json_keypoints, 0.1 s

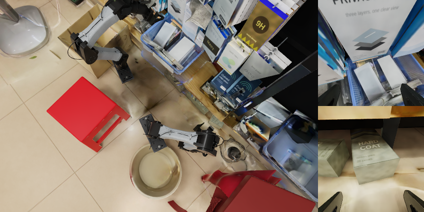R 333 -344 45, 89 31 -33, 32 -95 0, 92. L 275 276 455, 82 -1 -57, 0 -100 2, 92. Camera -43 -405 1304, 12 25 -96, 90 -43 0
{"right": {"points": [225.5, -380.6, 85.1, 314.6, -291.2, 45.3, 350.6, -396.8, 44.9]}, "left": {"points": [176.8, 277.1, 523.5, 275.3, 219.7, 456.0, 275.0, 331.9, 453.4]}}

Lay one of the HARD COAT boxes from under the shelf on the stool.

{"right": {"points": [226.9, -376.7, 84.3, 314.7, -285.7, 45.2, 351.8, -391.1, 43.1]}, "left": {"points": [176.8, 277.1, 523.7, 275.3, 219.7, 456.2, 275.0, 331.8, 453.6]}}
